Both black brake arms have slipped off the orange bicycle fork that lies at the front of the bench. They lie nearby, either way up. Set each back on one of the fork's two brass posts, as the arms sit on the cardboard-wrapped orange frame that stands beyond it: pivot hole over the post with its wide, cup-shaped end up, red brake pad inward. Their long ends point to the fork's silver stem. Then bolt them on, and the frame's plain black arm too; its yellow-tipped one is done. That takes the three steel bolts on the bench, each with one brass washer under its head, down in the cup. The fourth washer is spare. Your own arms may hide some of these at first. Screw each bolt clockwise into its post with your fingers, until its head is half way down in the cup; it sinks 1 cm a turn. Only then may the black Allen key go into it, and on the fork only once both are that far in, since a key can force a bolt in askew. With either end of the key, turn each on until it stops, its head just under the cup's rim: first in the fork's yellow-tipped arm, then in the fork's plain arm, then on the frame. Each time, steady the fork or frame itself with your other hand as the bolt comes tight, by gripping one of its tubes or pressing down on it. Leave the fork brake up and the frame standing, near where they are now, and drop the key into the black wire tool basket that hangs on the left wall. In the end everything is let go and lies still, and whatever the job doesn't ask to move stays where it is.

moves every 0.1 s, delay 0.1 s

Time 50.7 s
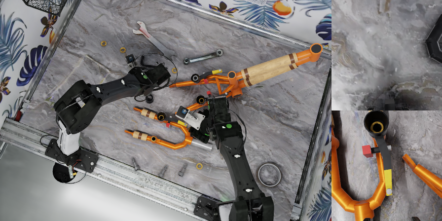C576 R527768302458587524546498589039 L475790352478587544591501542026

L501500500500500500474
L500499500500500500491
L500499500500500500491
L500499500500500500491
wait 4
R500496503503501503493 L501492501
R500491505505501506493 L501485501
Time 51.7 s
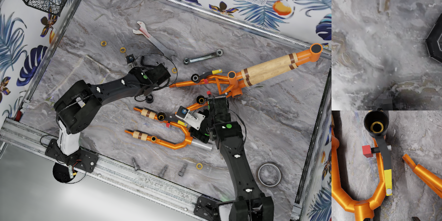C576 R527768302457587524546498589038 L475790352479587544591501542010

R501483510511502511495 L502472501500500498490
R502478512514503515500 L504460501500499496490
R504477514517503518500 L507455499498498490490
R502476515517502520500 L510453498497496485490
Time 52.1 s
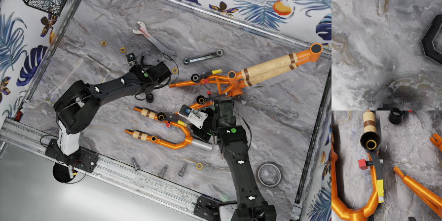C576 R527762305449579535547492588033 L476786352479588542591502542010

R501474517518500520500 L513457496494495479490
R500472518519499520500 L516462494492494476490
R500470519521498519500 L518465491491493474490
R500469518522497519500 L521465491491493473490
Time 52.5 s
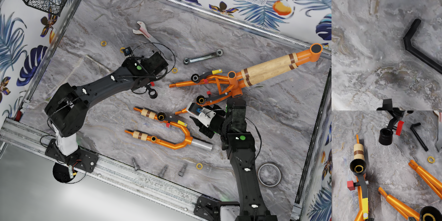C576 R528753310437560549550485585033 L479777352493593536588489546010

R500466519523495518500 L523464491491493471490
R501464519523494517500 L525462492491494470490
R502463519524492515500 L526460493490495470490
R502466519524491514500 L528458494490496469491
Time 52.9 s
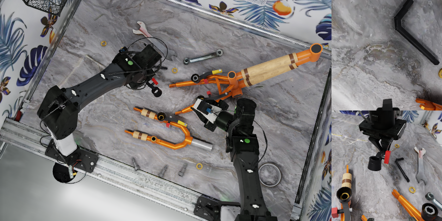C576 R528744315427539556551476583033 L482772349509596526582478553010

R503470519523490511500 L530456494490496468490
R504470519522489510500 L530456493490497468491
R503469519522489507500 L531453493491498468491
R502466520523489505500 L532452494491498467490
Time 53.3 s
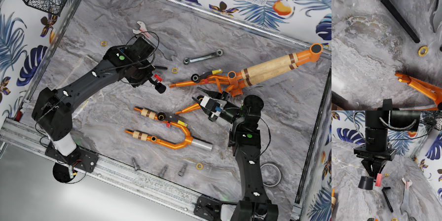C576 R528732322417514554546461580033 L488765347533593514571465561010

R496469519520491504500 L532449494491500467490
R491476518515494503500 L532448494490501467490
R484488518508498502500 L532447493490503467491
R477496519504500501500 L533445492489504467491
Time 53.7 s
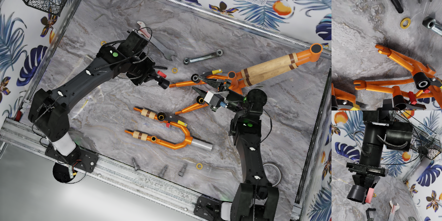C576 R526723328412501547540447575033 L495758345555583504560457568010

R483502516 L533443492490505467490
R495506515499504501500 L532441492490506467490
R505508514498506501500 L531441491490508467490
R506507513498506501500 L531441491489510468491
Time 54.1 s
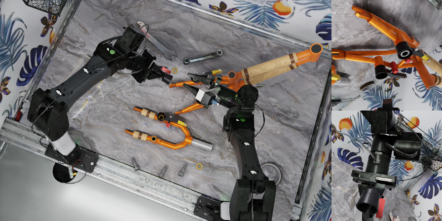C576 R520721329409499542536444575033 L502750343574567492550453572010

R506507512497506501500 L530442491489512469491
R506507512497506501500 L528447492490513472491
R506507512497505501500 L522457492492511477491
R506507512497505501500 L518462493493510480491
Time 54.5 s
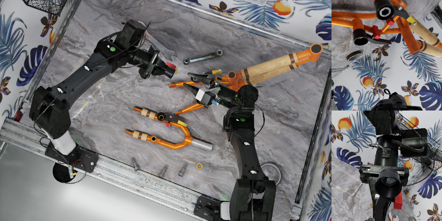C576 R520721329410499543536444575033 L509740342585549481545450574010

R506508512497505501500 L515464493494509482491
R506509511497505501500 L514465494496509483491
R506509511497505501500 L512468494497508485491
R505509511497505501500 L511469494498508486491
